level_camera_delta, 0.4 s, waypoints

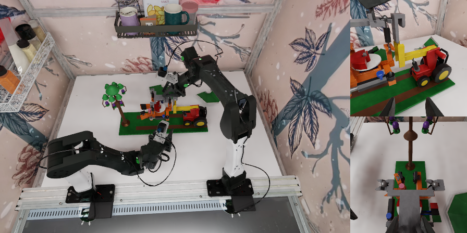R -43 643 555, -77 64 -6, -6 2 100, 27. L -29 738 423, 38 16 91, 92 1 -39, 37. Camera 893, 0 83 55, 100 0 0

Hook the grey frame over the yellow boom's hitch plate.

R498518504499501499490 L500499500500500500501
